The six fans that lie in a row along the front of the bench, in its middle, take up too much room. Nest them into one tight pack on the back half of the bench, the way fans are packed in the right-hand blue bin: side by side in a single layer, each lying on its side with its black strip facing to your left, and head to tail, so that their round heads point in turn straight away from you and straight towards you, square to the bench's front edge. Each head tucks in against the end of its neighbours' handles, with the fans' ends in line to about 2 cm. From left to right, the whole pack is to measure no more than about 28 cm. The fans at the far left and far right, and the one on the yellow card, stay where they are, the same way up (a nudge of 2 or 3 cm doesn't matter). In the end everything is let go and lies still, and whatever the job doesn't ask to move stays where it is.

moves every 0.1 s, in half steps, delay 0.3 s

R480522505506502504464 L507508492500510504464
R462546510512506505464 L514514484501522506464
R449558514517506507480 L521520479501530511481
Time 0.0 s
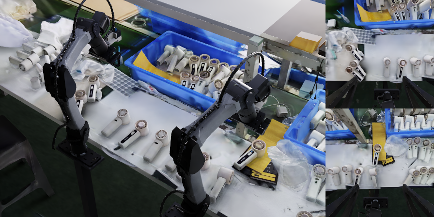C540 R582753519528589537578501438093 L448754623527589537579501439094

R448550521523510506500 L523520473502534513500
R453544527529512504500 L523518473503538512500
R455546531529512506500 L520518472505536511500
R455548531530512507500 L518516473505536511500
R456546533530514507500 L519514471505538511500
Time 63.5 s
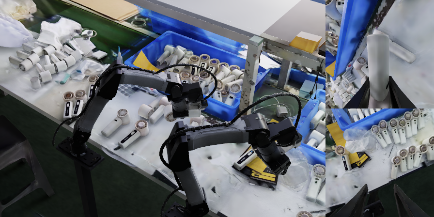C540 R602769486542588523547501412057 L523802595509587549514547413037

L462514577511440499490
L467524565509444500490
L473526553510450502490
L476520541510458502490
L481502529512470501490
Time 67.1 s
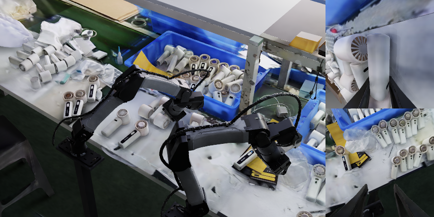C540 R602769486542588523547501412057 L510825616474583548565552445037

L490496516498502492490
L491496513499502494490
L493496508499502494490
L496496506
L497496504
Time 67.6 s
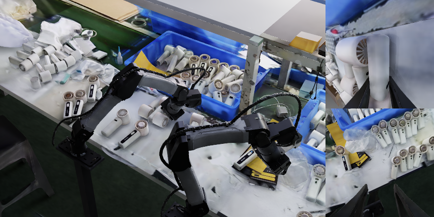C540 R602769486542588523547501412057 L508825618476584549566551445037

L497496504
L497496504
L497496504
L497496504
hold
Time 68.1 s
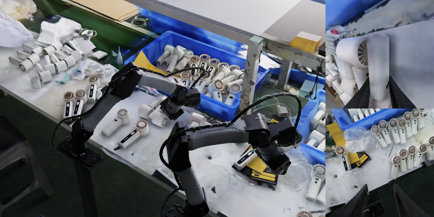C540 R602769486542588523547501412057 L508825618476584549566551445037

hold
hold
L502496499
hold
hold
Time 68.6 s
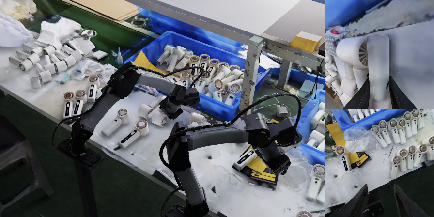C540 R602769486542588523547501412057 L507825619477584548567550444037

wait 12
L502498499500500500514
L502498499500500500510
L502500499500500500507
hold
L502506499
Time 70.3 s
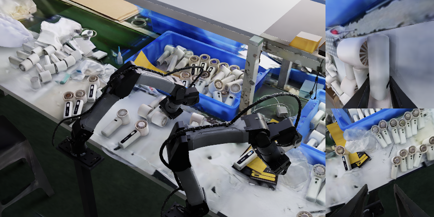C540 R602769486542588523547501412057 L507824619477585548567549444048

L502506499
R476506519496486497500 L512486492
R453512536493470495500 L520466486
R452512535493472495500 L520468486
R448512535491468495500 L487466486499496498500
R450516534489468496500 L454466483497494499500
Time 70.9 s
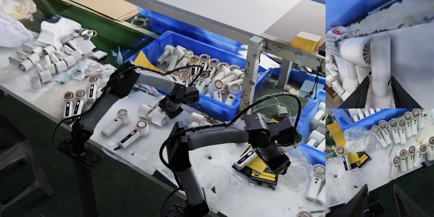C540 R600770488542587524551500414057 L509821619479585549568549445047

R446524535487466497500 L437456486496492495500
R443524534489466496500 L434444492497492490500
R444520532488466495500 L430450503497490486500
R445520534488466495500 L421466507497490486500
R460518522492474497500 L448488503496492491500
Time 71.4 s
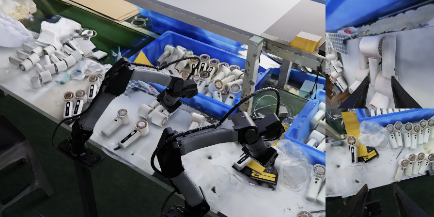C540 R589772497540587530569493428057 L502808618482585549572546448047

R461520521492476497500 L453492503496496491500
R458522523489474496500 L451492504497496488500
R447524533488468495500 L430488503495496489500
R461516521491476495500 L451486504497496488500
R464516518493478495500 L454484507498498487500
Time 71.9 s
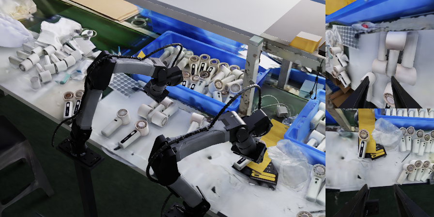C540 R581774503536587534581488443057 L488801620484586548578541453047

R463520520493476495500 L451492504497498488500
R451524531490468494500 L433494504495498489500
R464518522493476495500 L451494504496498491500
R468516520492478493500 L452492506497500488500
R464518522492476493500 L449494505497500488500
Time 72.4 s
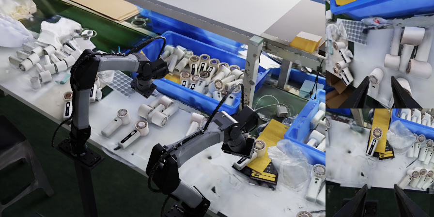C540 R572776509532587537590484460057 L474794622488587548584535459047

R452522530492470493500 L435496503494498487500
R467518519493480495500 L453496505496500491500
R469518518494482492500 L458496505497502488500
R467518523494480492500 L453500505495502489500
R455520531494472492500 L438498506494500487500
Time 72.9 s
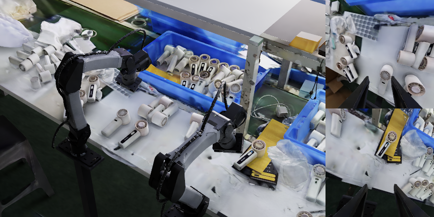C540 R565778515529587540595479477057 L461788624492587548589528464047

R471516519495482494500 L457498508496502491500
R473516518495484494500 L460496504495504489500
R469520522494482492500 L453500505493504490500
R455524531494474492500 L438496506494502487500
R470522521495482494500 L457500503495504489500
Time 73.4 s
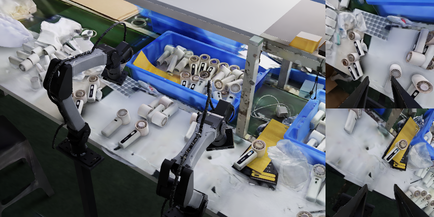C540 R558779521526587542596474494057 L449783626496587548592522468047

R475520521495484494500 L463498502495508489500
R470520526494482492500 L458500505492508488500
R457524535494474492500 L442494509493504486500
R469520524495482494500 L463494507497506488500
R473520522496482493500 L470484508498510487500
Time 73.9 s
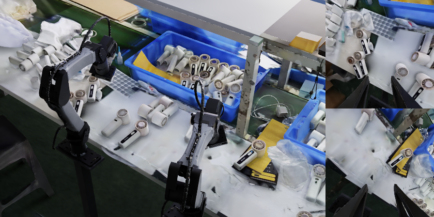C540 R549781527521587545595470512057 L434780628499588548595515474047

R469518524497478490500 L469476513499510485500
R458522532495472489500 L448468521502506481500
R470520521496478491500 L467476519504508485500
R471520523496478491500 L473478518501512484500
R469518527497476488500 L469476518501512484500
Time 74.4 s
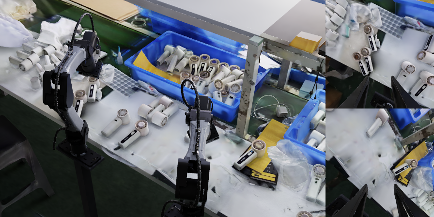C540 R542783532517587546591468527057 L421776629500589546597510480047

R456522533496468487500 L450466525502506481500
R469518524497476490500 L467480523501508484500
R464516531498472487500 L498496519500514487500
R452518539497466486500 L518508514499516489500
R457520535497468488500 L522508514500514491500
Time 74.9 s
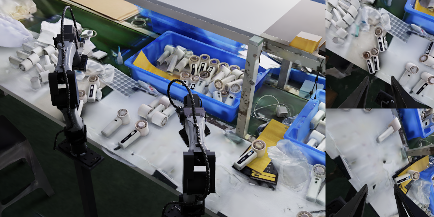C540 R534786538513587547583464543057 L408769630504588548599503485047

R453516541498466487500 L518506518501510493500
R450506549503462487500 L516506519502510495500
R454502543504466489500 L511506517502508495500
R450504547505464488500 L508500516504506498500
R444504550505460487500 L505498511
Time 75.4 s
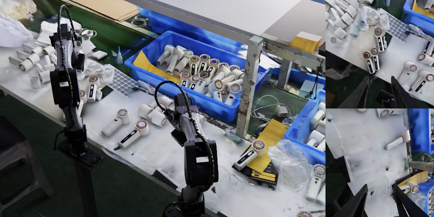C540 R525791545509588546569462561057 L410770630509588546598500480047

R452502543504466489500 L502498508
R448504548504462489500
R442506549505458487500
R449502541504464489500
R442506544504460489500
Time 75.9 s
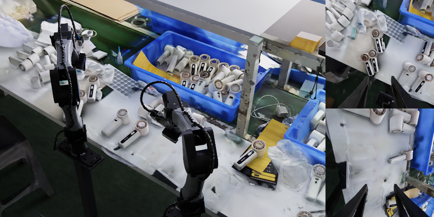C540 R517793552505588547554458573057 L411770632511587547598499478047

R441508547504458489500
R446506540505464491500
R440510541505460491500
R437510544504456489500
R444506541503462492500
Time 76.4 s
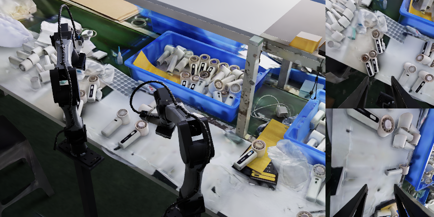C540 R506796561499588548532454583057 L411770632511587548598500478047

R439510543502458490500
R434512542504454489500
R443510534503462492500
R437514535502458490500
R434516539503456487500
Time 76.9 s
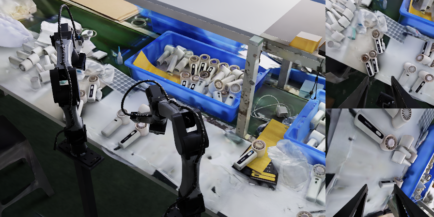C540 R497798570494587549510452587057 L411770632511587548598500478047

R443512534502462490500
R438518533502458490500
R437518535501454488500
R445514529502462490500
R439520530502458490500
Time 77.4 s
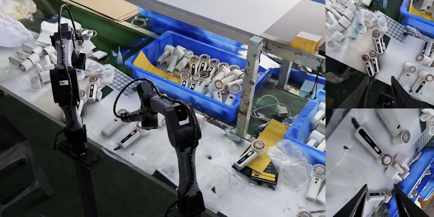C540 R487800578488587548488451586057 L411770632511587548598500478047

R434524530501454488500
R444520527500462491500
R440526527499458489500
R438528524498454487500
R447524519499460489500
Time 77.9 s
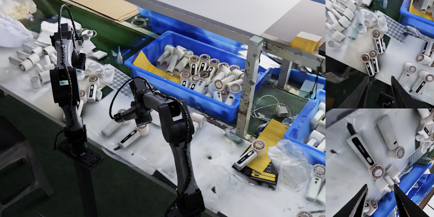C540 R476802588481585548465448578057 L411770632511587548598500478047

R445530516498460487500
R449532509496460487500
R447530515497462488500
R462528501495470489500
R470530493493474490500
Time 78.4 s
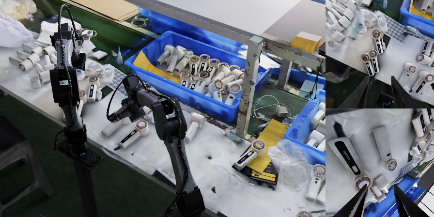C540 R465804597474585547445447565057 L411770632511587548598500478047

R472528494493476490500
R470526499494478492500
R473530495494480492500
R477532489491480491500
R479530488492482493500
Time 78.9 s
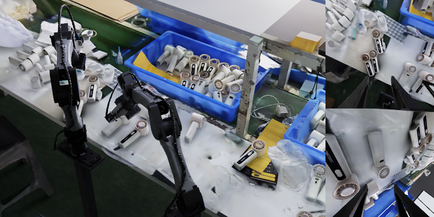C540 R460805600472584546436448557057 L411770632511587547598500478047

R479528490492484493500
R479530488492484493500
R480528487492486493500
R487528482490488494500
R490528480489492496500
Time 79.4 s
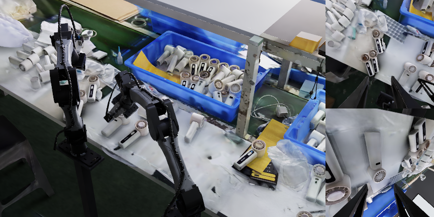C540 R457806603470584544431449551057 L411770632511587547598500478047

R492526479489494496500
R493526481491494495500
R494524483491494495500
R495522485492496497500
R497516488495498498500
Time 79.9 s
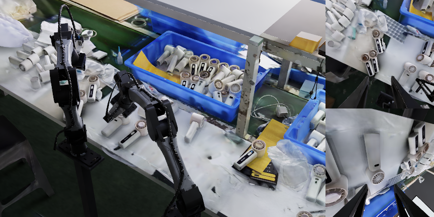C540 R456807602470585542429450549057 L411770632511587547598500478047

R499506494
hold
hold
hold
R494530505
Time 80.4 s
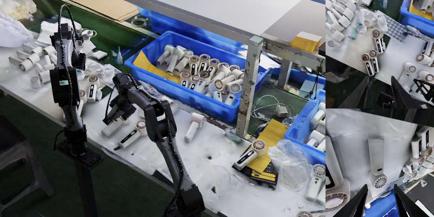C540 R455810601470587540427452549057 L411770632511587547598500478047

R487552511
R483570515
R483576515
R486556513
R488536517
R487522520
R488518521
R486514522
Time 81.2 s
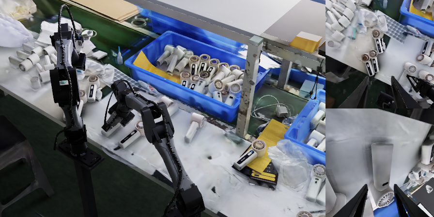C540 R453821602471588537426455550057 L411770632511587547598500478047

R486508522506502504500
R486504522506502504500
R486504522506502504500
R488504521506502504500
R492502515
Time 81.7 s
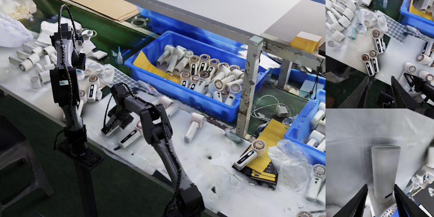C540 R451826603471588537426455550057 L411770632511587547598500478047

R493498512
R495498512
R495498512
R495498512
R495498512
R495498509
R496500506
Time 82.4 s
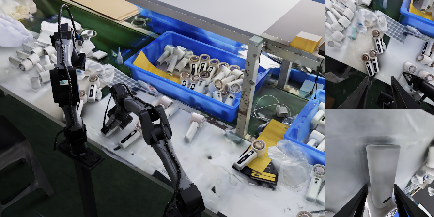C540 R450827605470587538426454549057 L411770632511587547598500478047

hold
hold
hold
hold
hold
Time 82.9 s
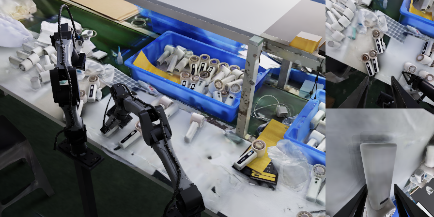C540 R449827606469587539427452549057 L411770632511587547598500478047

R502500499499500498470
R502500499499500498470
R502500499499500498483
R504498498499500498488
R504498498500500500487
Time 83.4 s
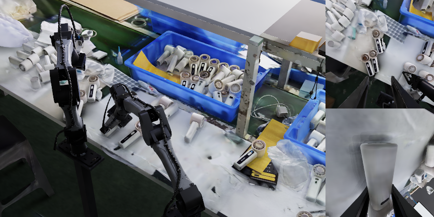C540 R449827606470587540427452549040 L411770632511587547598500478047

R502498499500500500487
R504470498493508504490
R504440498488516508490
R510422493483526515490
R516414488479534521490
R525422474474540524490
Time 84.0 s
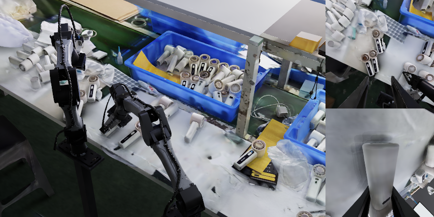C540 R449825606471588538428454552040 L411770632511587547598500478047

R530418470473542527490
R537408471475544530490
R540386472478546533490
R538372473484546535490
R534372474484546535490
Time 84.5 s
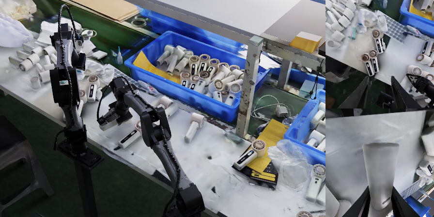C540 R453820601471591529446460574040 L411770632511587547598500478047

R537386471484544535490
R540400467481544534490
R548414465478544533490
R550414471481546534490
R551416473482544536490
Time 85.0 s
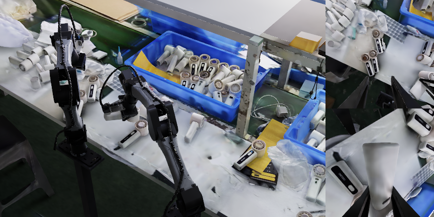C540 R461808596467591525476467591040 L411770632511587547598500478047

R551416473484544535490
R550418480485544537490
R550424480486544536490
R551428482486542536490
R551434482486542536490
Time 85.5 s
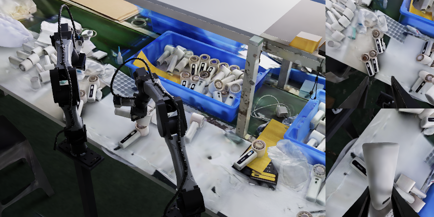C540 R474802590463591520508482598040 L411770632511587547598500478047

R551434486486542536490
R552438483486542536490
R552440483486540536490
R552442483486540536490
R551442486487540537490
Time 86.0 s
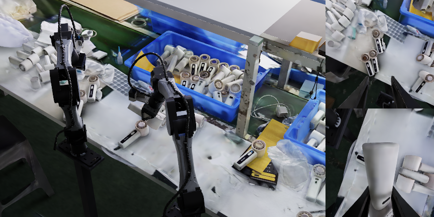C540 R489800586456588518541502591040 L411770632511587547598500478047

R551446486487540537490
R550448484486538536490
R549450487486538536490
R549452487487538537490
R549454482485538538490
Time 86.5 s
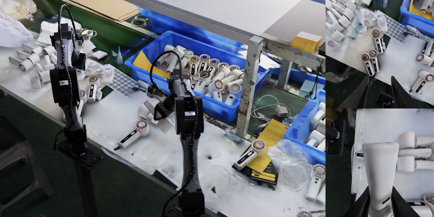C540 R501799584449584518561521576040 L411770632511587547598500478047

R550456484485538538490
R548456490485538538490
R547462490485538538490
R546468489485536537490
R544476490483536537490
